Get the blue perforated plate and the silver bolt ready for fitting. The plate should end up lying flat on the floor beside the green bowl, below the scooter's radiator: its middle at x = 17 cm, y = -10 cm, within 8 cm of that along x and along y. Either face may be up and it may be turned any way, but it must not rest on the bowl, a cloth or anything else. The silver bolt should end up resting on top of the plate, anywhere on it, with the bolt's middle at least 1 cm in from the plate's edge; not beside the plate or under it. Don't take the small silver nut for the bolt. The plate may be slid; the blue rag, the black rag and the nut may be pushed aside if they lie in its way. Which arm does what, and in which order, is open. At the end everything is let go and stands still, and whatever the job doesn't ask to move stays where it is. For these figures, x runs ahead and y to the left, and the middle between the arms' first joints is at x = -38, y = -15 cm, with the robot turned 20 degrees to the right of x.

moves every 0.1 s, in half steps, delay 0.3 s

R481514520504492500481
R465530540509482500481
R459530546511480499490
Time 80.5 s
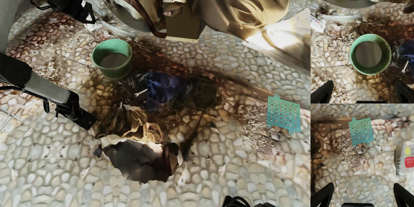C562 R619603285521589540586503449094 L427599396523587543586502449094

R457518554520480496500
R456508561528480493500
R453508560529480495500
R452510566530478497500
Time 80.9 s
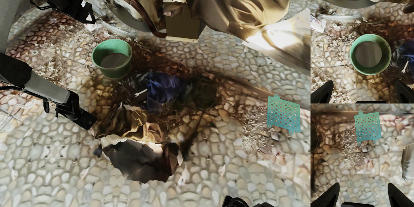C562 R614611289515591539590504456076 L427599396523587543586502449094

R453510572530478497500
R455506568529478498500
R454506569530478497500
R453506572531478499500
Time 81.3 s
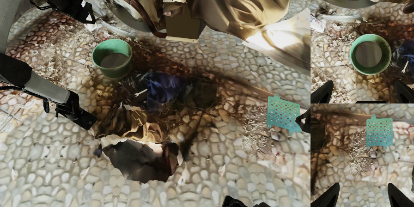C562 R607618296511588546594505468076 L427599396523587543586502449094

R455502564530480500500
R453500567530478500500
R451502573531476499500
R455504564528478501500
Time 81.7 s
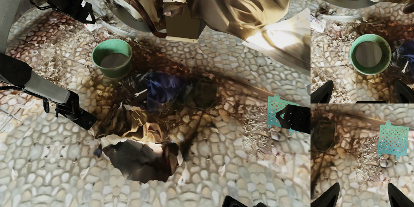C562 R599625304505585553598507480076 L427599396523587543586502449094

R454508566528478501500
R453512572528476501500
R456512565524478503500
R454516569524476503500
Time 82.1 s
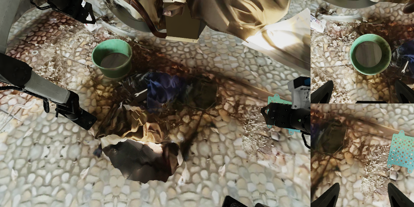C562 R592629312499580560599507491076 L427599396523587543586502449094

R451514573526474502500
R454510565523476501500
R450512567523474501500
R448512570527472499500
